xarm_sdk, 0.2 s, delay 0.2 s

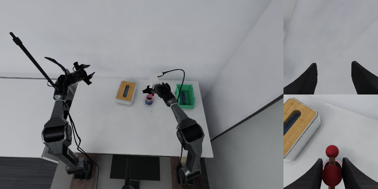R 476 -80 191, 57 26 -78, 39 -92 -2, 23. L 520 298 300, 82 -31 -47, 56 55 62, 44. Camera -87 -33 1006, 53 1 -85, 4 -100 2
right.set_servo_cartesian([475.7, -80.2, 191.0, -178.4, -38.4, 21.7])
right.set_gripper_position(220)
left.set_servo_cartesian([520.4, 298.4, 300.2, 127.4, 39.2, 94.9])
left.set_gripper_position(424)

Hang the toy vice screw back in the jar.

right.set_servo_cartesian([489.9, -79.3, 208.0, -182.7, -44.4, 25.4])
right.set_gripper_position(0)
left.set_servo_cartesian([521.5, 296.7, 290.2, 129.3, 39.5, 95.6])
left.set_gripper_position(435)
